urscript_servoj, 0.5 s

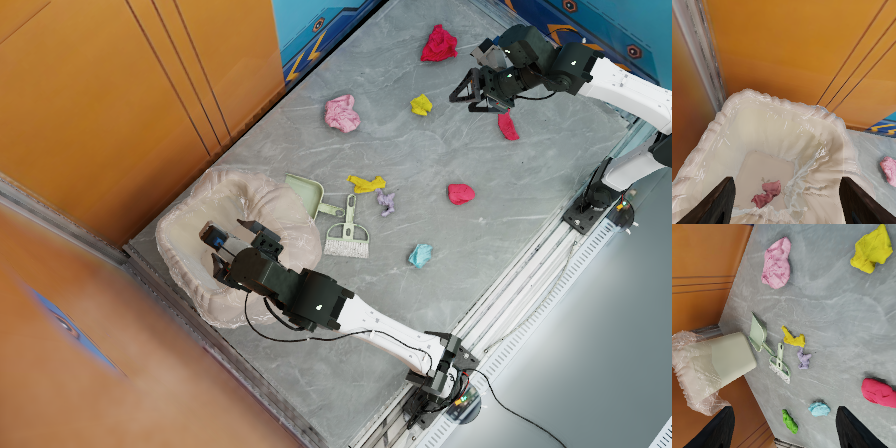R joints 12 86 84 -48 -23 65, 371 -155 246, 49 50 -71, -50 -51 -70, 71. L joints 17 105 123 -51 17 -2, 492 410 370, 85 -3 -52, 9 -98 19, 74. Camera 190 471 1410, 17 -20 -97, -74 -67 1
servoj([0.2031, 1.5063, 1.4622, -0.8440, -0.4093, 1.1321]) # right
rq_move(58) # right
servoj([0.3035, 1.8378, 2.1515, -0.8924, 0.2902, -0.0423]) # left
rq_move(51) # left

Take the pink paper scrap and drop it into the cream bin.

rq_move(57) # right
servoj([0.3108, 1.7923, 2.1988, -0.9810, 0.3003, -0.0344]) # left
rq_move(50) # left
